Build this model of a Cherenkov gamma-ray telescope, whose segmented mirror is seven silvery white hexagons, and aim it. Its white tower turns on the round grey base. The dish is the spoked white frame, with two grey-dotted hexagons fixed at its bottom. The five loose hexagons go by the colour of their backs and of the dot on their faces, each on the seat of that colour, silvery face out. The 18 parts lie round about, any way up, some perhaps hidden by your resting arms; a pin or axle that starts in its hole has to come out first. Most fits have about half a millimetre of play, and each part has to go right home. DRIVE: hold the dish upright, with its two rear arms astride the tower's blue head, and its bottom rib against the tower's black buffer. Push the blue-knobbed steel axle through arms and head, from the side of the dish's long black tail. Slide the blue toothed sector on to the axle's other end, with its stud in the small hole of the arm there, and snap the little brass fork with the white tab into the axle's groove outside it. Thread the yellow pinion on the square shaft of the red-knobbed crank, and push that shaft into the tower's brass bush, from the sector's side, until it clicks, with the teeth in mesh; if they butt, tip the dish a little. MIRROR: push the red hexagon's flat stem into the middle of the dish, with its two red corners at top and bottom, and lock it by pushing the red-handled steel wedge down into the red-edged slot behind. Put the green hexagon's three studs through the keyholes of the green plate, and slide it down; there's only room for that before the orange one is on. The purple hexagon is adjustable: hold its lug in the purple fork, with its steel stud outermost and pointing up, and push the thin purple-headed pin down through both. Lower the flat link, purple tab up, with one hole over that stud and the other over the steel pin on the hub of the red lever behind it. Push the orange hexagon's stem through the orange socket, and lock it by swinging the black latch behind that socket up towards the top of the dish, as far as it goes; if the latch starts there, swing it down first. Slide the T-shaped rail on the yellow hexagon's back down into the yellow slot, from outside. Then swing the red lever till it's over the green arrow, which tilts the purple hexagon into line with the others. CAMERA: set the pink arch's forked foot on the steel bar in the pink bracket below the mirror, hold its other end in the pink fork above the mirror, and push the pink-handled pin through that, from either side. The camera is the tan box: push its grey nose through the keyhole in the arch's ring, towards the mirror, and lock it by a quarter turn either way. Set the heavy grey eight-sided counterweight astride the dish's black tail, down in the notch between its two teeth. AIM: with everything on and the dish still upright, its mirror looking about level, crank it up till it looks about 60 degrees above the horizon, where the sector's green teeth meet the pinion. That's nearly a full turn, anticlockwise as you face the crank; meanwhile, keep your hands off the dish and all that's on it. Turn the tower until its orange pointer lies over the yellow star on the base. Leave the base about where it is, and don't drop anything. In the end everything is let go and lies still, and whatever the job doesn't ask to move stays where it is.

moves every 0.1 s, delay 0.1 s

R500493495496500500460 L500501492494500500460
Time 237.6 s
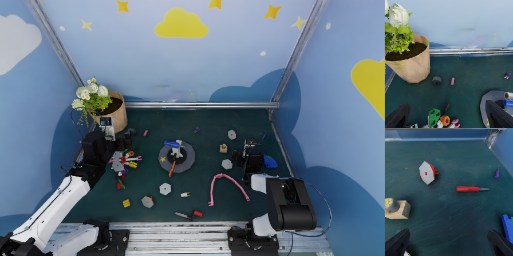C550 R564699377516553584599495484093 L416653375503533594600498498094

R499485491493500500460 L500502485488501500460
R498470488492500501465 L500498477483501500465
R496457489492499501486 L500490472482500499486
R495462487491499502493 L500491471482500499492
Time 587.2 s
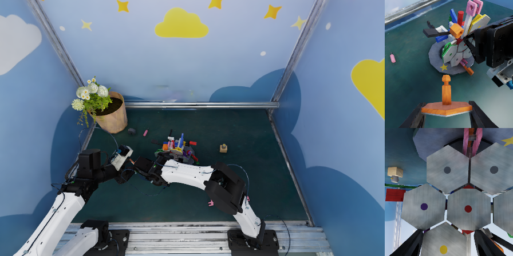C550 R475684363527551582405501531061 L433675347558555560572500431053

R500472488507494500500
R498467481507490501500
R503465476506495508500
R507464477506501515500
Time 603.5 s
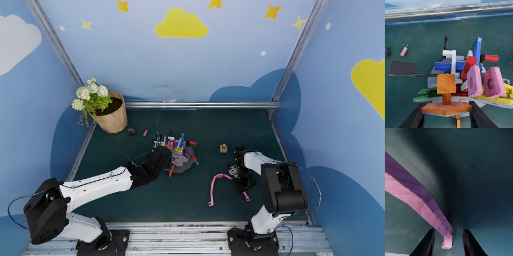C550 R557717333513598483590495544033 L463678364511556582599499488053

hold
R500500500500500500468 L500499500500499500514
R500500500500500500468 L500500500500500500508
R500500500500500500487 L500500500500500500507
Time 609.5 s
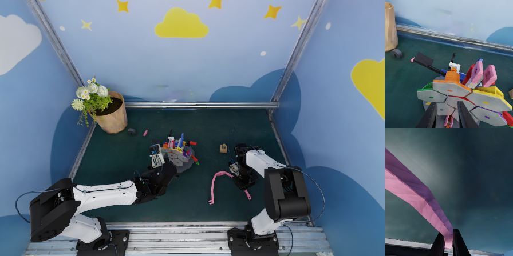C550 R557711333514598483590495544008 L462675358503531595597476505027

L490502483494518465500
L491498489496519462500
L494494491498521461500
L494491496501523461500
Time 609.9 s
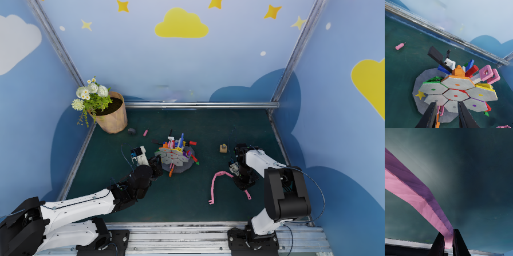C550 R557711333514598483590495544008 L456674357523529593585447496027

L493487498504524460500
L492488502505521464500
L493489504506520468500
L497494508504516475500
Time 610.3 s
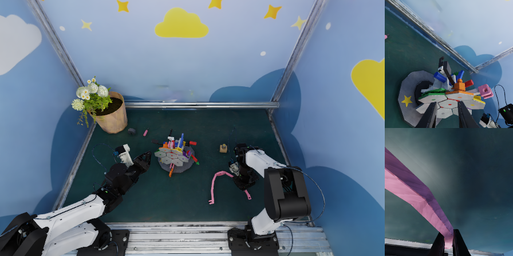C550 R557711333514598483590495544008 L447672361541516590560421486027

L497501510501513481500
L504499507501511487500
L508496504502509490500
L514494504502507493500
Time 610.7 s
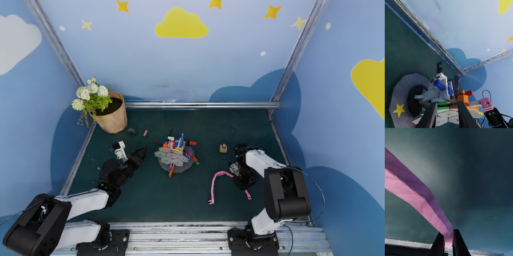C550 R557711333514598483590495544008 L443675367549509587545412484027

L515493508502505495500
L511493505502503497500
L508495500501502498500
L505497495
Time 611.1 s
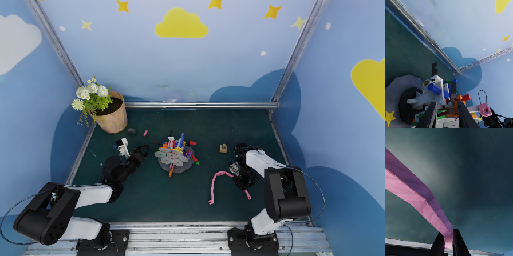C550 R557711333514598483590495544008 L445674371552506585541411481027

L504499495
L504499495
L504499495
L504499495
L503499496
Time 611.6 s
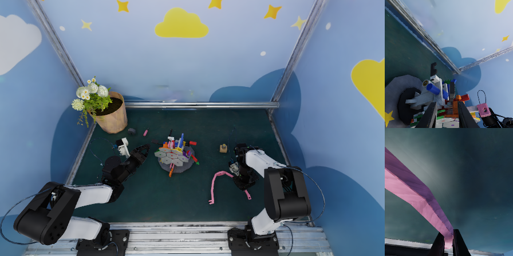C550 R557711333514598483590495544008 L446673371553506585540410481027

L501500497
L499501498
L499503498
L499503498
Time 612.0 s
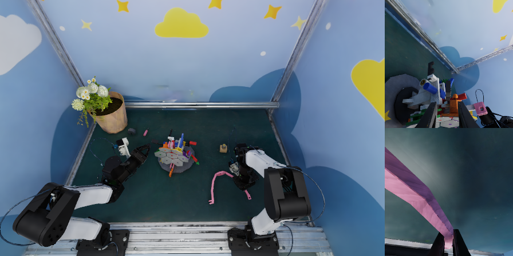C550 R557711333514598483590495544008 L447672370553505584539410480027

L499503499
L500502499
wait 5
L503499502502500501500
L506498504503500503500
L507499507503499503500
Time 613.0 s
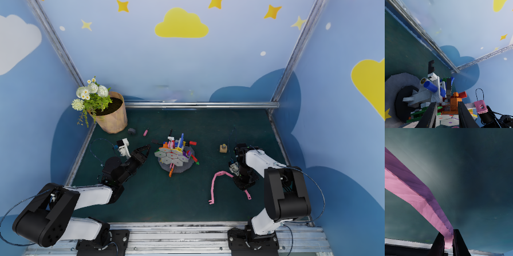C550 R557711333514598483590495544008 L448673369554505584539410480027

L506500511502499502500
L505499515502498502500
L505495516503498501500
L506494516503498501500
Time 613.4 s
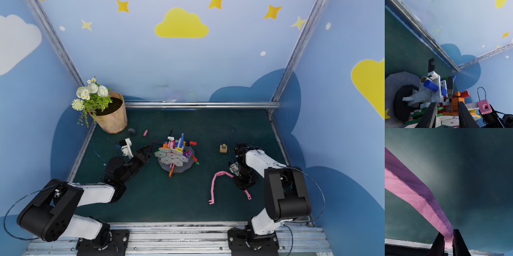C550 R557711333514598483590495544008 L449674371555506584540411480027

L505495515503499501500
L505497515
L504497514
L504497513
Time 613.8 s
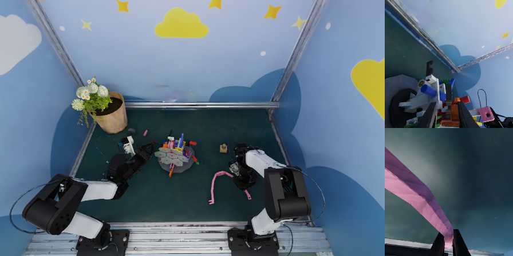C550 R557711333514598483590495544008 L451674373554506584540411480027

L505496513
L505496512
L503497510
L501497508
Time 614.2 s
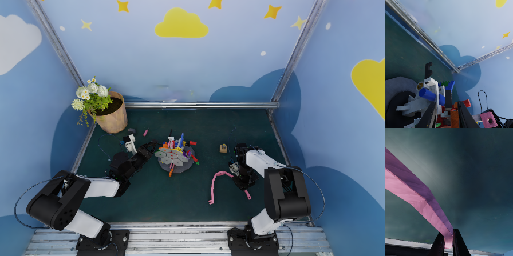C550 R557711333514598483590495544008 L453674375555505584540411479027

L500497507
L500498507
L500497507
L500498506
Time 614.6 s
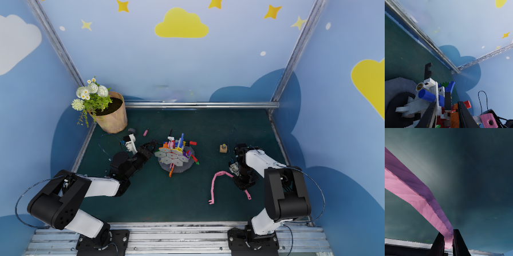C550 R557711333514598483590495544008 L453674376554505584541411479027

L500499504
L500500502
hold
hold
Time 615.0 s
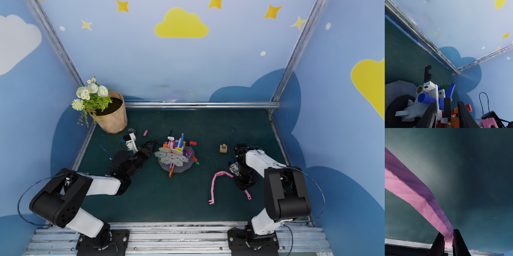C550 R557711333514598483590495544008 L453673377554504584541412478027

hold
L500500500499500500473
L500500500499500500473
L500500500499500500490
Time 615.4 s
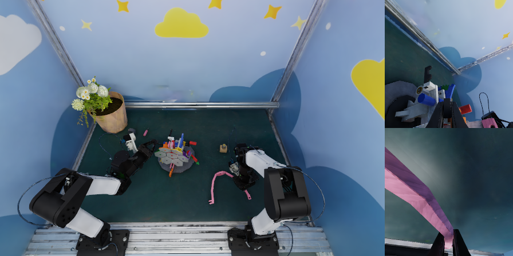C550 R557711333514598483590495544008 L453673377554504584542412478009

L500500500499500500494
L500500500499500500494
L500500500499500500494
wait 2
L500502499499499504494
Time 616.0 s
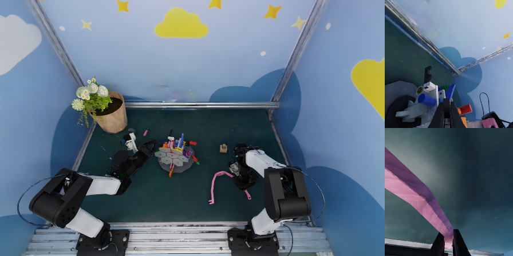C550 R557711333514598483590495544008 L453673377553505584542412478007

L500505499498498509494
L500505499498496517494
L500505498499494523494
L500504498499494525494
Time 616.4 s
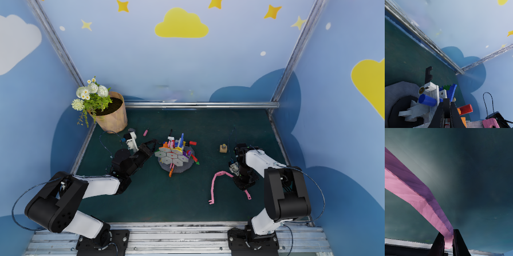C550 R557711333514598483590495544008 L453672377552509585549415479007

L500503498500493526494
L501503498500494526494
L501502498500493526494
L501502498500493526494
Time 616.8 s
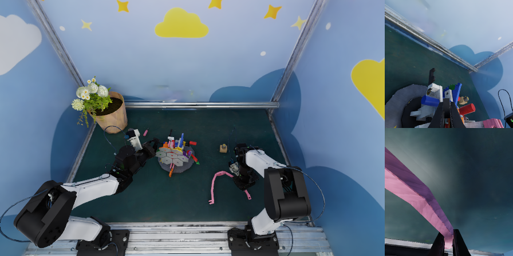C550 R557711333514598483590495544008 L455670376544519588570431480007

L501501498501493526494
L503500498501494524494
L505498498502495522494
L506498499501496518494
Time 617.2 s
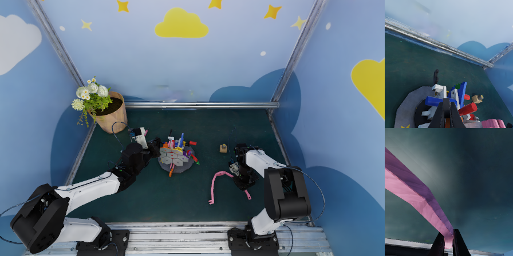C550 R557711333514598483590495544008 L458668376536525590583447482007

L506497499501497514494
L504499500501499509494
L503499500502500507494
L503499500502501506494
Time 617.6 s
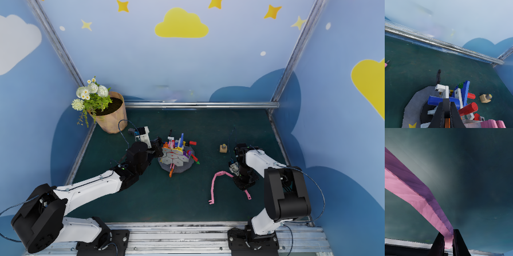C550 R557711333514598483590495544008 L459667375530528591588454485007

L503499500502501506494
L503499500502501506494
L503499500502501506494
L503499500502501506494
L503499501502501505494
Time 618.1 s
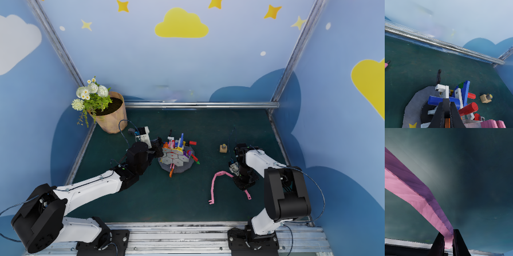C550 R557711333514598483590495544008 L459667375529529591588455486007

L503499501502502505494
L503499501502502504494
L503499501502502504494
L502499501502502504494
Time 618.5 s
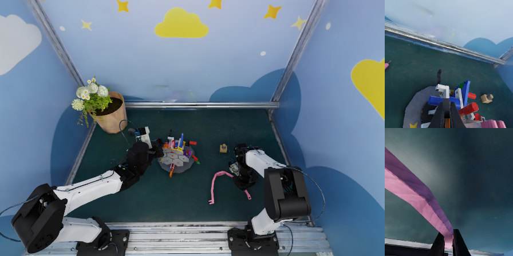C550 R557711333514598483590495544008 L459667375529529591589456486007

L502499501502502504494
L502499501502502503494
L502499501502501503494
hold
